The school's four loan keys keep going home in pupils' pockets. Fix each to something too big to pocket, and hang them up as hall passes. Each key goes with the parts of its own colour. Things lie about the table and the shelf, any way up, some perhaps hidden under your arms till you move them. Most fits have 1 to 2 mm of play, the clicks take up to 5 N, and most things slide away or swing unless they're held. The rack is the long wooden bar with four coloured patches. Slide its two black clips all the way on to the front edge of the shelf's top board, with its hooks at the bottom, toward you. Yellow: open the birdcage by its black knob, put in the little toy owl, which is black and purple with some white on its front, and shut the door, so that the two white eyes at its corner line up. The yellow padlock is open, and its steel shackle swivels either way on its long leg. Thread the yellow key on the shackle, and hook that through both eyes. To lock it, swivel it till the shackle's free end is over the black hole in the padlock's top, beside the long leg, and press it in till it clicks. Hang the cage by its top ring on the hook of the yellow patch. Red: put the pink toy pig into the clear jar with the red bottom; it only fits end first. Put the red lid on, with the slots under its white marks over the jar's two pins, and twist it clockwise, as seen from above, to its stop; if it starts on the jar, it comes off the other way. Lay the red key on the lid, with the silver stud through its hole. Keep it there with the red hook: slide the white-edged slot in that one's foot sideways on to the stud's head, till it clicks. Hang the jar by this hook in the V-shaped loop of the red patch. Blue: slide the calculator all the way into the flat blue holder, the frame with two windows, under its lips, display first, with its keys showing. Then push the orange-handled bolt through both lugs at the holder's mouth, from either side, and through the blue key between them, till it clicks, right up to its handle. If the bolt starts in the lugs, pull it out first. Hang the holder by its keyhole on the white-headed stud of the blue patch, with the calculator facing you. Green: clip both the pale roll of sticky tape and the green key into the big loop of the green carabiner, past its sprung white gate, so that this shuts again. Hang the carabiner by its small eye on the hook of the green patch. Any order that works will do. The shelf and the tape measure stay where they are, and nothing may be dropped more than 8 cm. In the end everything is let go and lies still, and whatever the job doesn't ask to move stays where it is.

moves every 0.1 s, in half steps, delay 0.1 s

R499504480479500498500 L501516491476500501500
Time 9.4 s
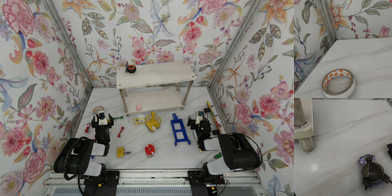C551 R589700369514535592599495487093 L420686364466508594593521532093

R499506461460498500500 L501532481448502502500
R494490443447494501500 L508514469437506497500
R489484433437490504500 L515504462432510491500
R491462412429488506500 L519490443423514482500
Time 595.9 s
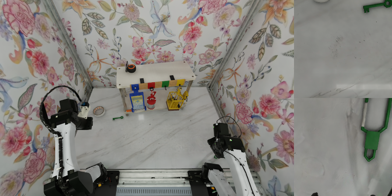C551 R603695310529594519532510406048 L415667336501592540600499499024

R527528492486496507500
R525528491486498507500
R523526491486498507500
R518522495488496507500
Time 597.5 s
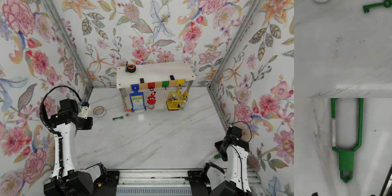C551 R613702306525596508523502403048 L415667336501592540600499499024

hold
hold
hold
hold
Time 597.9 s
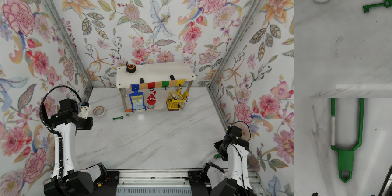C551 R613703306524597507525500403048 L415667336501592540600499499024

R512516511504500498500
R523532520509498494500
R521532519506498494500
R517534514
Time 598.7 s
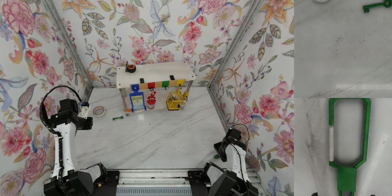C551 R616711307525597508526501403049 L415667336501592540600499499024

R507518504
R504520501
R503520499
R503520499499500502500
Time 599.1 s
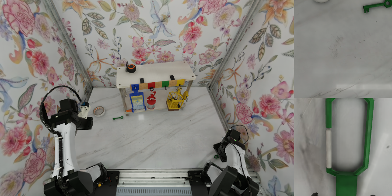C551 R616715307524597507526500403049 L415667336501592540600499499024

R503520499
R503518499
R501512498
R502506501
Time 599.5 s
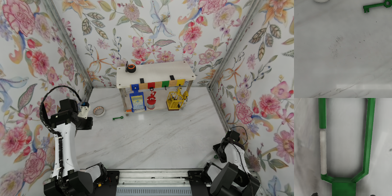C551 R617717306523597506526500403049 L415667336501592540600499499024

hold
hold
R498504499
R498504499
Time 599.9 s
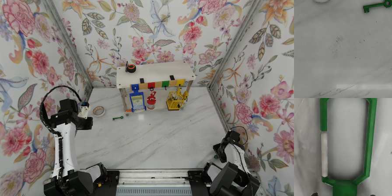C551 R617717307524597507526500403049 L415667336501592540600499499024

R498504496
R498502499
R498502499
hold
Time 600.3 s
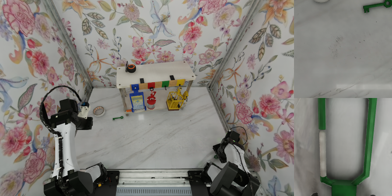C551 R617718306523597506526500403049 L415667336501592540600499499024

hold
R500500500498500499460
R500500500498500499460
R501500498500502500469
R501498498500502500479
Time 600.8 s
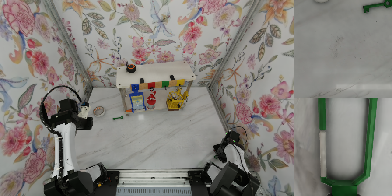C551 R617718306523597506526500403021 L415667336501592540600499499024

R501498498498502499479
R500498500500500500479
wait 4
R498476492500514500490
R497454486497526501490
R486444510503538499490
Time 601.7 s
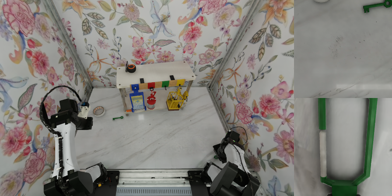C551 R616717306523597505523500403021 L415667336501592540600499499024

R477446538507546497490
R457472553504542498490
R453490553500542500490
R458500544500538500490
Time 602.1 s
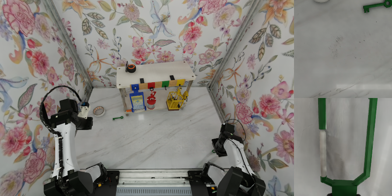C551 R611710313524597506510503401021 L415667336501592540600499499024

R471502541501534498490
R480500537503526495490
R486502536503520495490
R490502529503514495490
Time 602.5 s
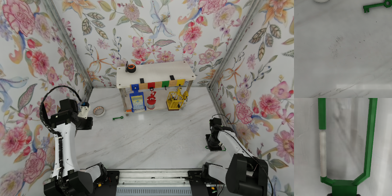C551 R605713318521598499498500400021 L415667336501592540600499499024

R497506519503510495490
R502508511502506494490
R506512506501504496490
R506516499
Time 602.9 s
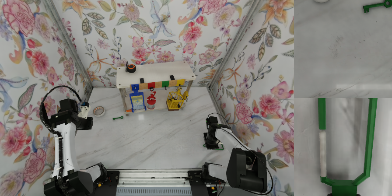C551 R603714321521598499494501400021 L415667336501592540600499499024

R506518494
R504522491496502495490
R504520491493502496490
R504514493496500495490
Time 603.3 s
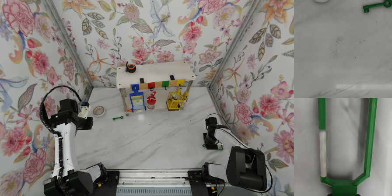C551 R603717321522598499493501400021 L415667336501592540600499499024

R504506493
R504504493
R504502493
R504502493
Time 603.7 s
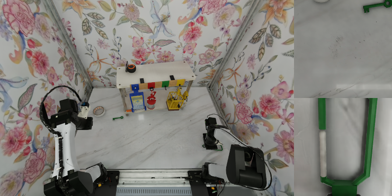C551 R603718321522598499493501400021 L415667336501592540600499499024

R504500493
R503500495
hold
hold
